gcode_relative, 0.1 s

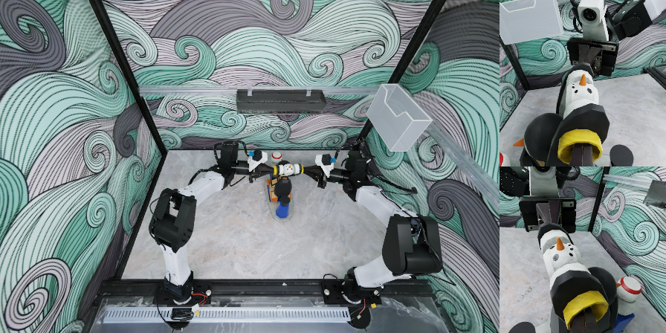R 378 -150 255, 34 93 -13, 93 -31 20, 0. L 373 -25 255, 2 -99 -13, -99 0 -15, 0. Camera -138 68 869, 66 -1 -75, 0 -100 0

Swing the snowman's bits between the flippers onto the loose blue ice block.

T1 G91 G1 X6.3 Y0.5 Z2.5 A-0.1 B-0.3 C0.1 S0.0
T2 G91 G1 X5.9 Y0.6 Z1.3 A-0.1 B-0.5 C0.4 S0.0
